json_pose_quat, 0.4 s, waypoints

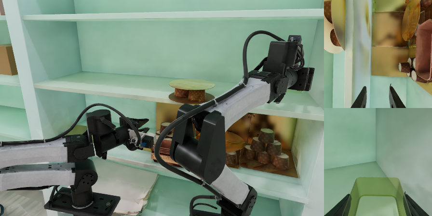R 259 -393 410, 88 -47 -5, -47 -88 2, 74. L 194 73 219, 84 -53 2, 2 -1 -100, 30. Camera -522 -154 553, 92 21 -34, 23 -97 0
{"right": {"position": [0.259, -0.393, 0.410], "rotation": [0.172, 0.704, -0.169, 0.669], "gripper": 0.074}, "left": {"position": [0.194, 0.073, 0.219], "rotation": [0.343, -0.339, 0.612, -0.626], "gripper": 0.030}}

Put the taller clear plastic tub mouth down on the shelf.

{"right": {"position": [0.291, -0.392, 0.356], "rotation": [0.125, 0.733, -0.129, 0.656], "gripper": 0.072}, "left": {"rotation": [0.343, -0.339, 0.612, -0.627]}}
